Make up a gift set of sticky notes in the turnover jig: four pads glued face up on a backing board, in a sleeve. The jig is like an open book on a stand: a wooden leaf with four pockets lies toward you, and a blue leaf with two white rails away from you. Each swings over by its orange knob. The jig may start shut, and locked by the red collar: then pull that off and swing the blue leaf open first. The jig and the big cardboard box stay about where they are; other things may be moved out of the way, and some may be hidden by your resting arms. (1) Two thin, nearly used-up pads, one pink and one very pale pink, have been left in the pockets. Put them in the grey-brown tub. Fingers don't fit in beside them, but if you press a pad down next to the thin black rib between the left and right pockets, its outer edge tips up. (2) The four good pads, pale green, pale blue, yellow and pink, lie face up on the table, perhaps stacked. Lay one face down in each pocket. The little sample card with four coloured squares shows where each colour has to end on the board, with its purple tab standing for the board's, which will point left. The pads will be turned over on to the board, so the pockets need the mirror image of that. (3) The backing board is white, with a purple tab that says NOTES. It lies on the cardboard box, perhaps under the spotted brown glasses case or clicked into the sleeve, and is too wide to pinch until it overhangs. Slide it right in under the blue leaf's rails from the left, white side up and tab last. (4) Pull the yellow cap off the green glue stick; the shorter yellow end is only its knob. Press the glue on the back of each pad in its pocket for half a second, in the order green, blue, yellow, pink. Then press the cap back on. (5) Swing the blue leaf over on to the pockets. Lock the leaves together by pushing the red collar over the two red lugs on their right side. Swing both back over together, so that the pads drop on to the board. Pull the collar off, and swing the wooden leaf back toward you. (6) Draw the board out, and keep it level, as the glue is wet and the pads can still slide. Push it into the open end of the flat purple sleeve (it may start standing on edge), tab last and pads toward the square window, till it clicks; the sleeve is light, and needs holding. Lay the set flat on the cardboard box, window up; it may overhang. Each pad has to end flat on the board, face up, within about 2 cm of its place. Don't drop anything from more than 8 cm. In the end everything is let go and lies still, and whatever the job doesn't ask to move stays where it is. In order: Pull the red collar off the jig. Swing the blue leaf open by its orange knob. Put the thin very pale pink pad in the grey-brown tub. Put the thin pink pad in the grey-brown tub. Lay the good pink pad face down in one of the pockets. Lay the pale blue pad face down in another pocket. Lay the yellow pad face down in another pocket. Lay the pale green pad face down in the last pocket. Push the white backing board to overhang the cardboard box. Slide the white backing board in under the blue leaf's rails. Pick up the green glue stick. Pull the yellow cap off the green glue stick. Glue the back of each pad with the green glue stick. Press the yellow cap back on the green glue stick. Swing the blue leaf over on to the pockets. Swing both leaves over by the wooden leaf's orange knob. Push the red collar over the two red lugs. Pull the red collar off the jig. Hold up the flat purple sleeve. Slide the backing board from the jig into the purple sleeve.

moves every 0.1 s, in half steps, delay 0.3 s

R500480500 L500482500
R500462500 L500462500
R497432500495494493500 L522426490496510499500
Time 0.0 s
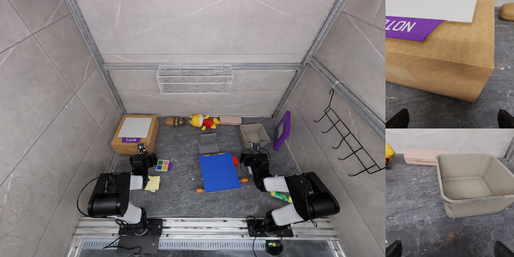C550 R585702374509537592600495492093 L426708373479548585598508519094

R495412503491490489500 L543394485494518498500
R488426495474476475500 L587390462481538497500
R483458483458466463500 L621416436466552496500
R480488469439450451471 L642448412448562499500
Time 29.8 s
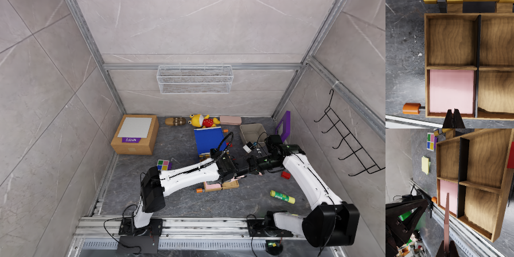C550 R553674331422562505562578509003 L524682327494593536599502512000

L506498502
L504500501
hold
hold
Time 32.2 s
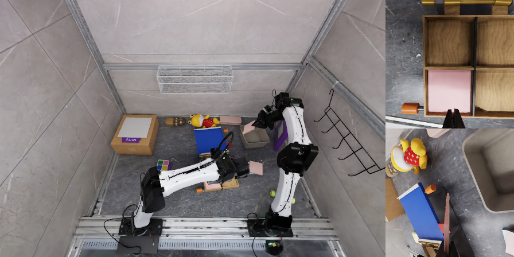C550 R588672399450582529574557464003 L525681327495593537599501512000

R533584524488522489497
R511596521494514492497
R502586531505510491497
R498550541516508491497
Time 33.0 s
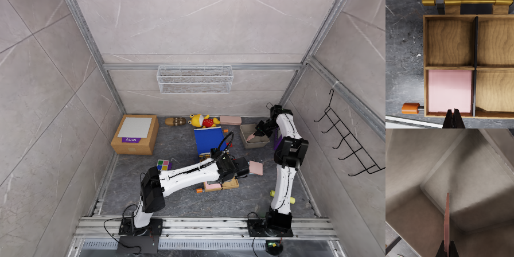C550 R600705407461590520568543440003 L525681327495593537599501512000

R495480512509502492521
R496478507507502493516
R496476504505502494500
R496476504505502494500
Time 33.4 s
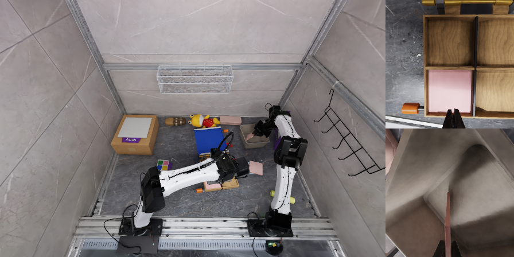C550 R600708411463589526568545442015 L525681327495593537599501512000

R496478504507502495500
R497486503
hold
R501506501
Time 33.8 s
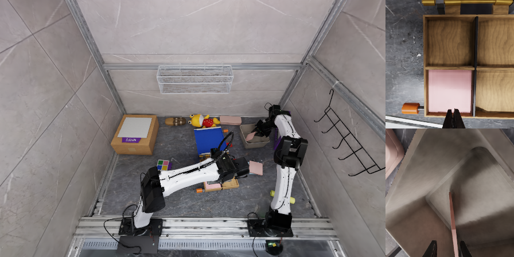C550 R600706411464589528569545443023 L525681327495593537599501512000

R500510500
R501510499
R501508499
R500508497
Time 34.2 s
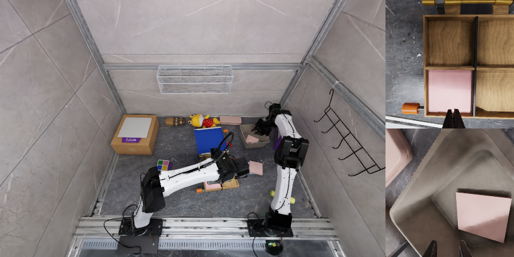C550 R600704412466589530569546444023 L525681327495593537599501512000

R501508499
R501508499
R500506500
R500506500
R500506500
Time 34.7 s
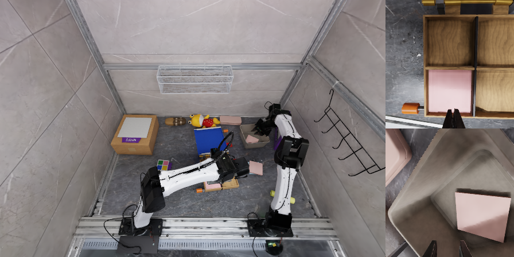C550 R600704412466589530569546443023 L525681327495593537599501512000

R500506500
R500506500
R500506500
R500506500
R500504500
R500504500
R500504500
R500504500
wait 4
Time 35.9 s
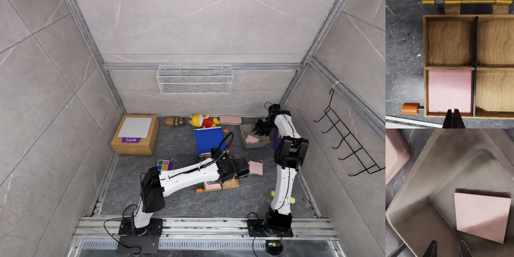C550 R600705412466589530569545443023 L525681327495593537599501512000

R501482499 L493494499495498490518
R504468496 L486488498490496481518
R508434491 L471476493481496452513
R510410485 L461452492475494422500
R502408470496496499500 L461446492479498404500
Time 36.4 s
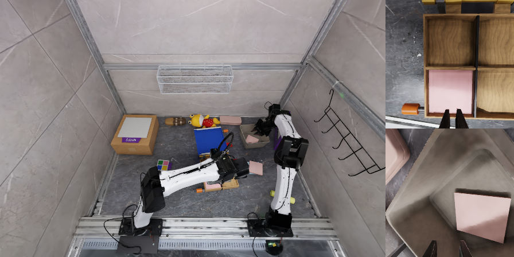C550 R600705412466589529569545443023 L525682327494593537599502512005

R496422454491494498500 L483450493485504393500
R479446428483490495500 L504476490494516396500
R468452418481486491500 L512494492502522401500
R452452404486482485500 L521496497511526409500
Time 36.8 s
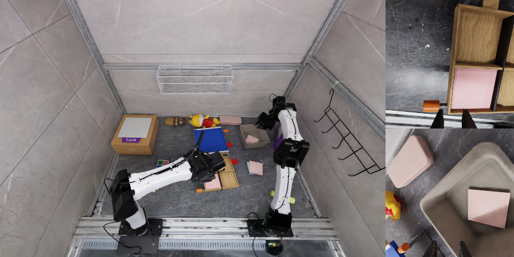C550 R600689413467588534569548446023 L510683325516595526596478520018

R433438395494476479500 L526484501520526411500
R411434381503468473476 L536464508522524426500
R402436387512464468476 L540452509522522442500
R401460383515464465492 L545440510520520456500
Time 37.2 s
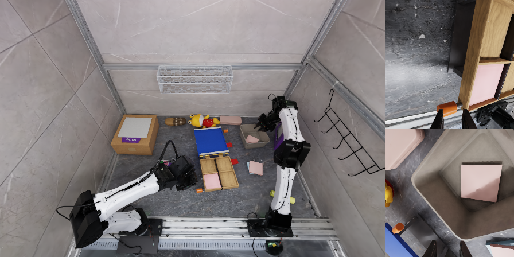C550 R598687404466591524572541444023 L502690323546586522583449522018

R404476385515464465500 L537444506518516468500
R408488389518466465500 L527452505514512475500
R410490394522468466500 L523456504513510479500
R411498392525472469500 L519460503510508482500
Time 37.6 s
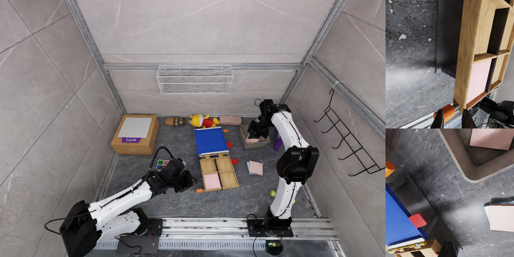C550 R577680380475596513587529459000 L503692323567571522570430515018

R411500392528474471500 L517462502509508484500
R411506395531476474500 L514468502509506487500
R412510398534478477500 L509478502505504491500
R413516402536480481500 L506488502502502494500
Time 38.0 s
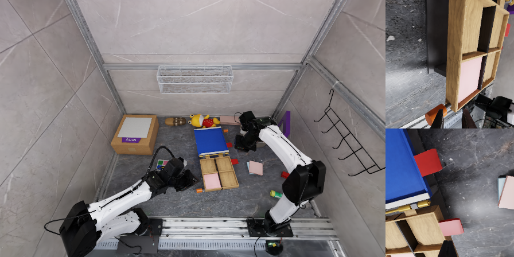C550 R558681359486598514597516483000 L504690323571567522567426511018

R413518405537482485500 L501496501
R430514428536488489500
R446510447534494495500
R476500482527504500500
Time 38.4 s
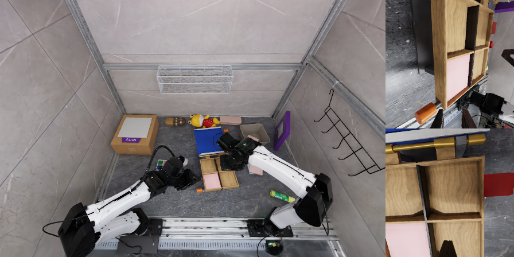C550 R542685340493598521600507503000 L506687324574563522563423508018

R497492503523510501500
R507488514517510502500
R511488512514508502500
R512490511510506501500
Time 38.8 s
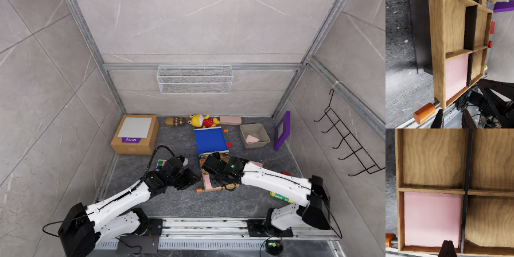C550 R529689326495595531599500516000 L506687324575563522563422507018

R512490508510504501500
R512490508510502501500
R510490506508502499500
R506492505507502501500
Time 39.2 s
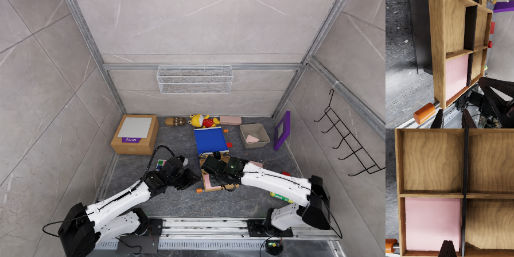C550 R529689327495594534599500513000 L506687324575563522563422507018

R503496503
hold
hold
hold
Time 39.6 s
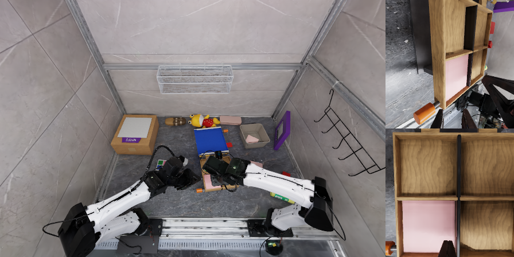C550 R531687328496593538599500512000 L506687324575563522563422507018

hold
R499510499 L503504500
R499520499 L507506501
R497538500 L519510503
R495550503 L530514505
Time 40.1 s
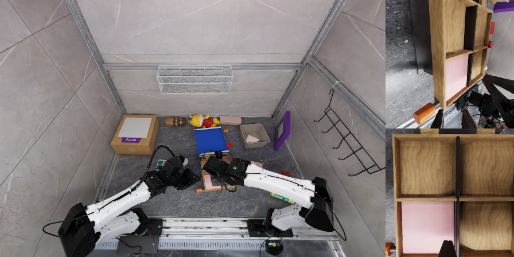C550 R531688328496592538599500512000 L506687324575563522563422507018

R493546505 L537518509501498501500
R490536505 L540514509
R489526506 L533506511
R490522505 L526498513505498497500
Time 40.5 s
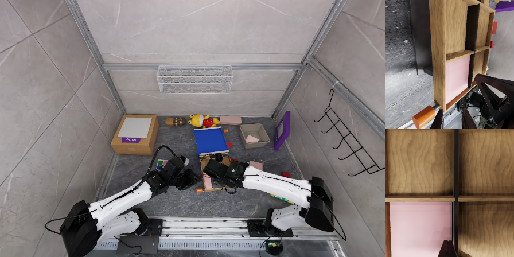C550 R532693327497593538599499512000 L508688324574563521563423508018

R493518505 L516494512504498496500
R495514503 L513494509
R496512502 L510494506
R499512501 L509496505
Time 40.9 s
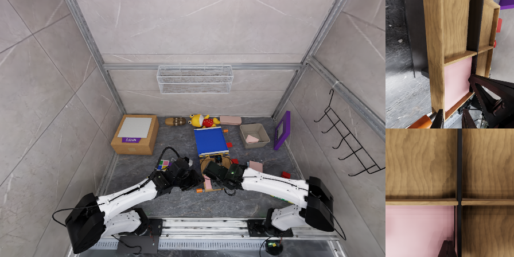C550 R531697328495592539599500512000 L511691324574564521564424508018

R500514500 L509498505
R500514500 L507498504
R500512500 L506496502
R500508500 L504494501
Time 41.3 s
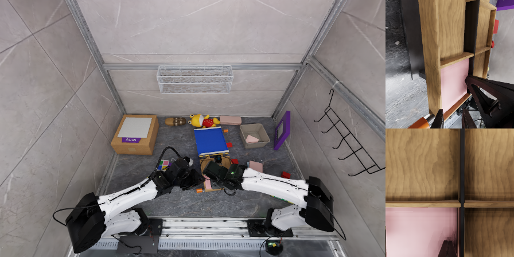C550 R530697328494592539599501512000 L512690325575563522563423507018

L503494503
L503494503
L503496503
L501496501
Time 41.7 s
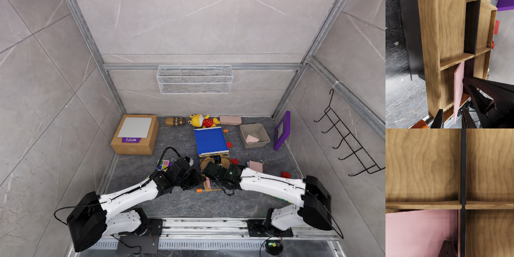C550 R530698328496592539599500512000 L512691325575563522563423507018

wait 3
L503498500
L504500501
L508504499
L513508501501498501500
L516508500
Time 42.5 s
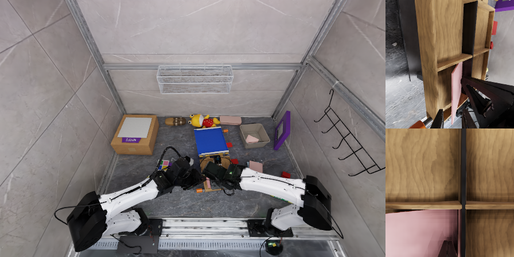C550 R530698328496592539599500512000 L513690325575562522563422507018

L516508503
L517506507
L517506507
L519506506
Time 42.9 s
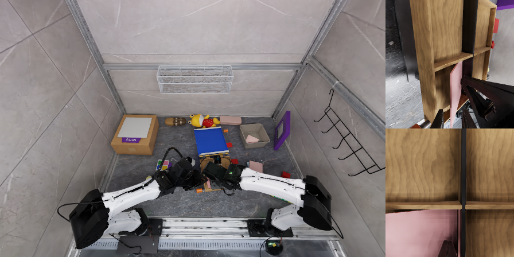C550 R530698328496592539599500512000 L515691324574563522563423506018

L519506506
L516504506
L516504506
L510502504
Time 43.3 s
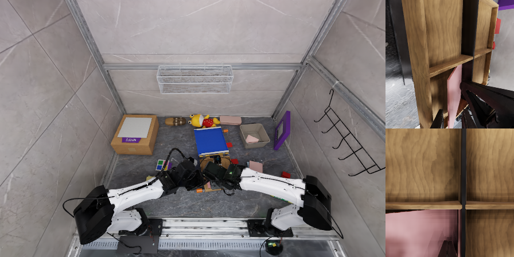C550 R530698328496592539599500512000 L518693325574563523564423507018

L507502504
L503500503
hold
R501490499 L503498503501500499482
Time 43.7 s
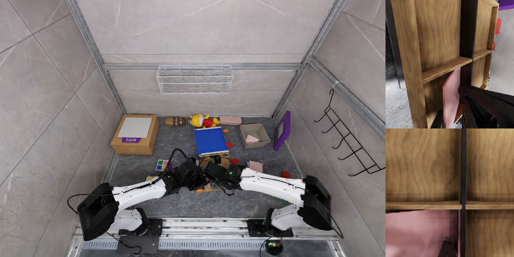C550 R530698328496592539599500512000 L520693325574563523564423507018

R500480500 L503498503501500499482
R506458500 L504494501500500497495
R511440499 L496508499
R539420505 L496504499
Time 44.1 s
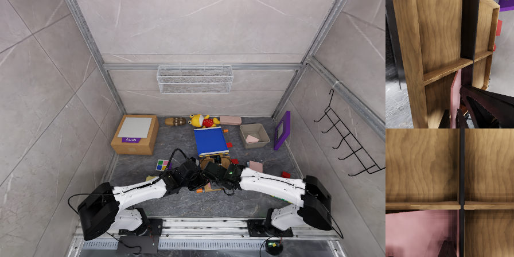C550 R531698328497592539599499511000 L520693326575562524563422507004

R567408509 L497502497
R580412509 L491488498
R571422504 L487474497
R545448500 L480456496
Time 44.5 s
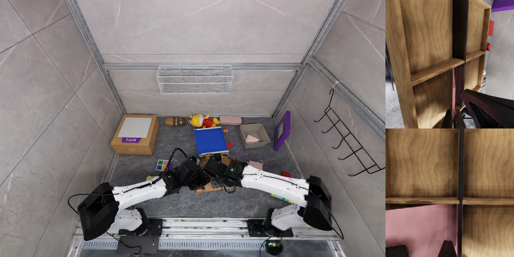C550 R532692328496593536599499512000 L521692326576561524561421506002

R528468498 L473442492
R517476499 L462424488
R511476502 L454418489
R510474504506502502500 L457442488496502507500
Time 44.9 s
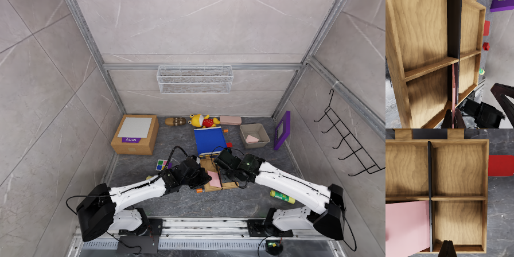C550 R541684329496593536599500512000 L521687326575561524562422506002

R509474505506502502500 L465470485495504509500
R507476504507502504500 L473504482492506512500
R504482504506502502500 L481516483492504509500
R504492504 L485510487495504506500
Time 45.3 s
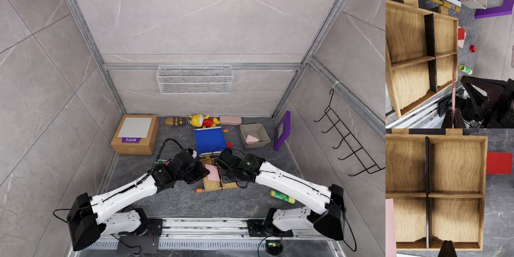C550 R542684329497594535599499513000 L517673327576558527559420505002

R502498504 L491504489
R502502504 L491502489
L492500491
L493498493
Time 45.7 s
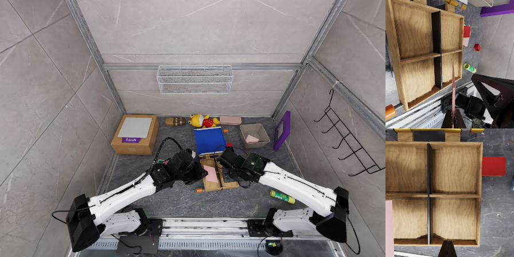C550 R542681329495593537599501513000 L515674326574562525563422507002

L494498495
L497498497
hold
hold
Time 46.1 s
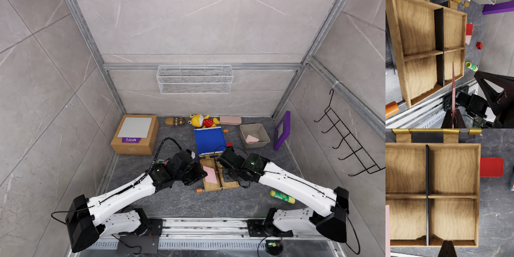C550 R543681329495593538599500512000 L515674325574563524563423507002

hold
hold
hold
hold
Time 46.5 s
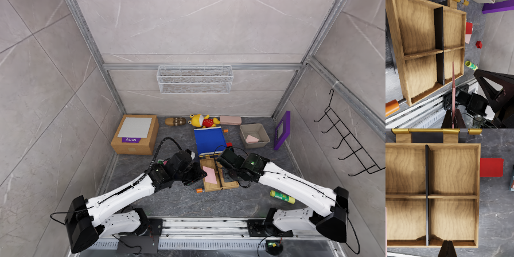C550 R543681329496593538599500512000 L514674325574563523563423506002

R493492505506504508540 L495500514499494492500
R488486508511508518540 L490500529500490482500
R470470519525520538540 L474498568504478456500
R459458525536530559521 L465498597507470434500
R448452531543538575513 L461488623516468418500
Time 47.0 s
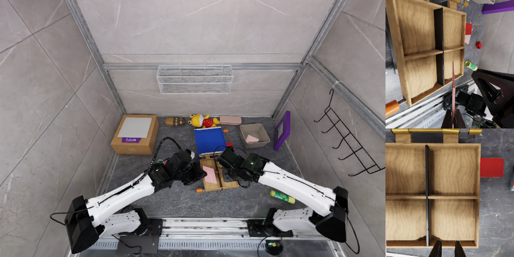C550 R542681329496593538599500512014 L514674325574563524563423507002

R436448536545540588500 L466464632528472408500
R427452543543540597500 L479444617537482416500
R425452546540540605500 L481434603544490424500
R425452546538536611500 L487430569542496441500
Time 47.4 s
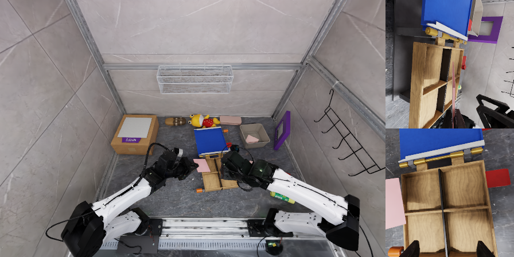C550 R538676333480582554597524500058 L504680342581543541539410518002

R425448546535534617500 L492432536536500457500
R425448546534528621500 L500436506529504470500
R425444543533524626500 L502450491520504480500
R430448537530518623500 L502478491509504490500
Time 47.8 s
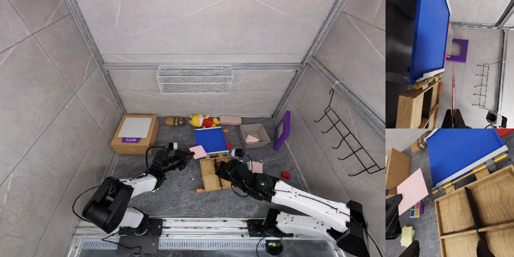C550 R532676337464562570581558491058 L501681357584518552513402512002

R437444529527512620500 L501498493502502494500
R454434518525508602500 L500506494
R471428509522504584500 L500508494
R486424498521500561500 L500510494
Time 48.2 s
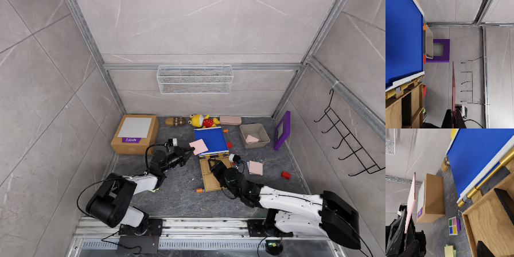C550 R521680345453530583540591490058 L501672359585501552502400499002

R494436492515498540500 L500508497
R498460487510496525500
R498480487507496514500
R496490486503494508500
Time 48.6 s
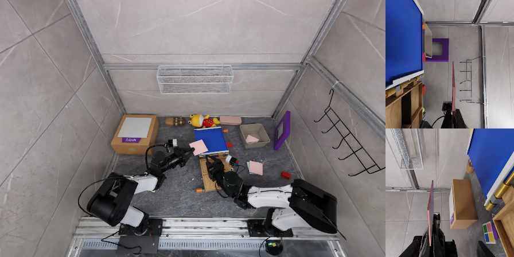C550 R517676348451507587508600496058 L501673358585500552500400499002

R496496489502496504500
R497498492
R497500495
hold
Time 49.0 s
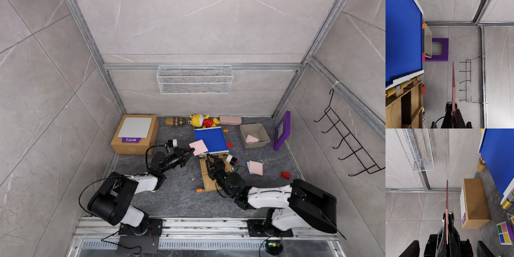C550 R517672348450501587500600499058 L501673358586500552500400499002

hold
hold
R496500507
R492500515
